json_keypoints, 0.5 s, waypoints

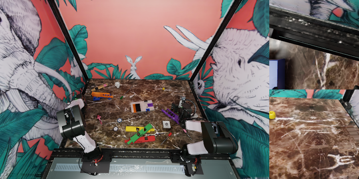R 371 -330 100, 90 -23 -37, -19 -97 14, 97. L 239 497 49, -15 47 -87, 96 27 -2, 87. Camera -129 56 874, 64 -1 -77, 1 -100 1
{"right": {"points": [262.6, -302.4, 144.7, 381.5, -272.8, 91.6, 359.5, -386.6, 108.2]}, "left": {"points": [257.0, 440.9, 153.8, 290.9, 511.8, 48.5, 187.9, 483.0, 50.3]}}

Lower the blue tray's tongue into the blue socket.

{"right": {"points": [262.7, -302.4, 144.7, 381.6, -272.8, 91.7, 359.6, -386.6, 108.3]}, "left": {"points": [179.5, 442.6, 216.7, 222.2, 488.3, 100.9, 117.7, 461.2, 102.0]}}
